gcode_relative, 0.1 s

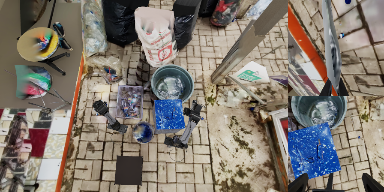R 271 -349 305, 48 1 -88, 3 -100 1, 92. L 135 601 -93, 5 44 -90, -26 -86 -43, 12. Camera -233 -45 1748, 35 9 -93, 26 -97 0

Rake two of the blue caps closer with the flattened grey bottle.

T2 G91 G1 X8.5 Y-6.9 Z8.6 A-1.4 B-1.8 C-1.7 S0.0
